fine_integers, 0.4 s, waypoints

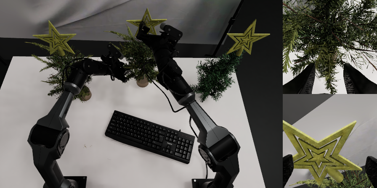R 544 -46 444, 97 21 -14, 9 -81 -58, 99. L 496 73 263, 49 -56 -67, -75 -66 0, 39. Camera 1 -4 978, 45 0 -89, 1 -100 1
54402,-4632,44417,-19920,4182,-16200,9934,49643,7325,26299,23696,-10722,10576,3877

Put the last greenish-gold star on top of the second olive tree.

48025,-6060,46689,-19601,3852,-16175,9980,47687,9295,28720,23696,-10722,10577,3972
